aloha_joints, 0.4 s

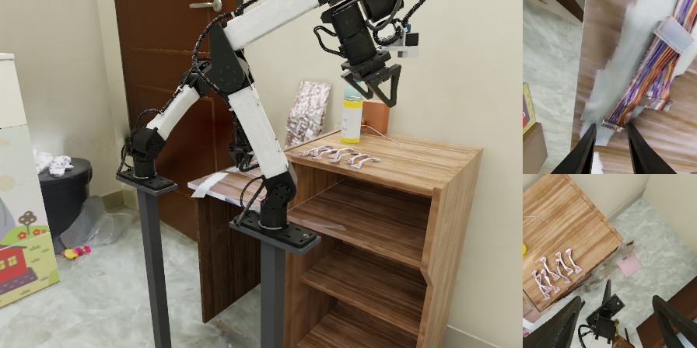R joints -57 66 93 -90 -8 -16, 135 -416 394, 37 -31 -88, -64 -77 0, 94. L joints 1 143 105 -54 0 -16, 452 255 13, -3 0 -100, 29 -96 -1, 41. Camera -644 -741 523, 73 59 -35, 63 -77 0
[0.013, 2.488, 1.825, -0.938, 0.003, -0.287, 0.43, -1.002, 1.146, 1.626, -1.566, -0.143, -0.271, 1.00]

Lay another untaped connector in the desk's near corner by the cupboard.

[0.013, 2.490, 1.820, -0.921, 0.008, -0.295, 0.35, -1.002, 1.146, 1.626, -1.566, -0.143, -0.271, 1.00]
